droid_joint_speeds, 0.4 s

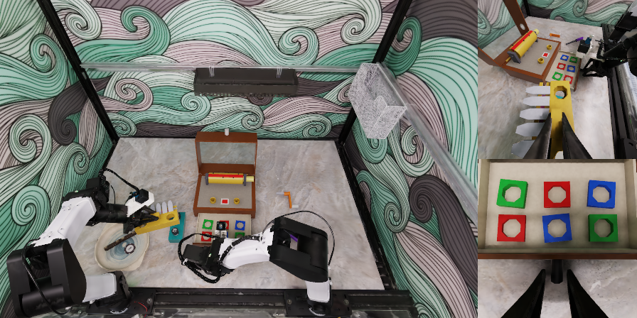R joints 78 107 59 -35 28 77, 150 2 19, 48 0 -88, -1 -100 0, 30. L joints 16 73 46 -60 54 86, 223 221 156, 24 -79 -57, -96 -29 1, 14. Camera -172 -52 900, 66 0 -75, 0 -100 1

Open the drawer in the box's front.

[-0.02, -0.12, 0.10, -0.22, 0.00, -0.03, 0.68, 0.00, 0.00, 0.00, 0.00, 0.00, 0.00, 1.00]
